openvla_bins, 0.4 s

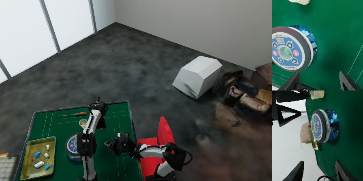R -190 375 1259, -85 6 52, 38 75 54, 55. L -289 281 1358, -26 66 70, 92 -5 39, 69. Camera 1328, 0 -71 -71

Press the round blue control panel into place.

128 128 128 128 128 128 150 128 128 128 128 128 128 190
